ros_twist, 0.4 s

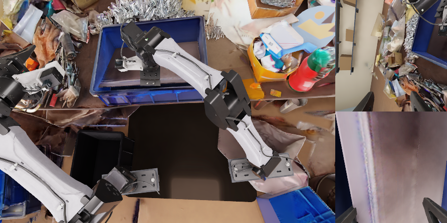R 378 108 116, 14 22 -97, 99 -12 11, 88. L 312 325 415, 86 -30 -41, -46 -14 -87, 51. Camera 10 -3 873, 27 8 -96, -11 -99 -11

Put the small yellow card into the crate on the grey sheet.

right_twist: {linear: {x: -0.005, y: -0.002, z: 0.116}, angular: {x: -0.01, y: -0.39, z: 0.02}}
right_gripper: {position: 0.088}
left_twist: {linear: {x: 0.000, y: 0.000, z: 0.000}, angular: {x: 0.00, y: 0.00, z: 0.00}}
left_gripper: {position: 0.052}
